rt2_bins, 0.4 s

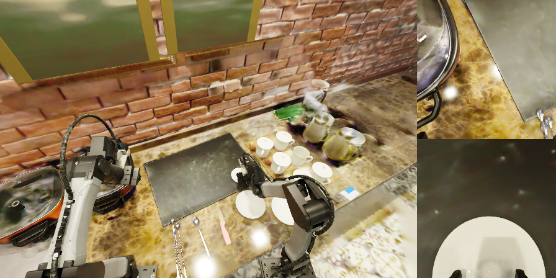R 431 -191 47, 73 18 -66, 26 -96 2, 39. L 278 312 286, 42 -5 -91, -7 -100 3, 89. Camera -109 25 900, 69 -4 -72, -4 -100 1

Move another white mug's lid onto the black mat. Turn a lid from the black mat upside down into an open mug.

0 137 115 172 129 127 121 131 146 53 101 124 114 101 47
